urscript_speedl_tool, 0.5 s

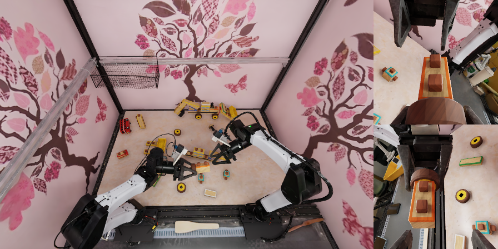R 128 654 326, -85 42 -33, -2 59 81, 59. L 31 672 278, 99 12 -5, 4 -64 -77, 51. Camera 887, 0 77 63, 100 0 0

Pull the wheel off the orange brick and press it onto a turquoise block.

speedl(in_tool([0.001, 0.000, 0.001, 0.01, 0.00, 0.00]), a=5) # right
rq_move(92) # right
speedl(in_tool([-0.002, -0.001, 0.000, 0.00, 0.00, 0.00]), a=5) # left
rq_move(152) # left
